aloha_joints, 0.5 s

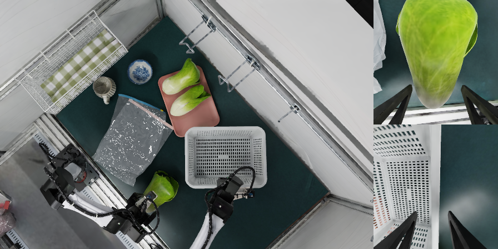R joints 15 115 99 -56 6 57, 444 -207 114, 30 -3 -95, -66 -73 -19, 59. L joints -80 101 68 -43 -26 -81, 134 -37 77, 46 -13 -88, 3 -99 17, 93. Camera 420 9 1398, 6 8 -100, 74 -67 -1
[-1.391, 1.758, 1.186, -0.752, -0.455, -1.413, 0.99, 0.265, 2.007, 1.721, -0.985, 0.108, 1.002, 0.63]

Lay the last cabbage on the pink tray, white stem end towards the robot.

[-1.350, 1.815, 1.136, -0.642, -0.416, -1.360, 1.00, 0.264, 2.018, 1.685, -0.953, 0.105, 0.994, 0.62]
